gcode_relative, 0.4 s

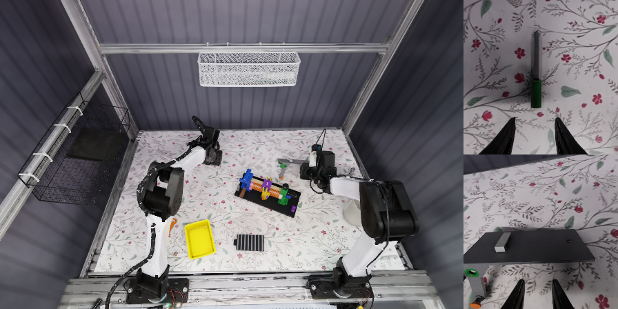R 450 -276 64, 75 7 -66, -4 -99 -15, 31. L 514 136 57, 50 -9 -86, -18 -98 0, 42. Camera -123 62 872, 63 -1 -78, -2 -100 0

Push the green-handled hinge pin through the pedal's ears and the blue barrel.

T1 G91 G1 X-0.2 Y-6.6 Z-1.1 A13.8 B2.4 C-7.8 S31.9
T2 G91 G1 X0.0 Y0.0 Z0.0 A0.0 B0.0 C0.0 S43.0
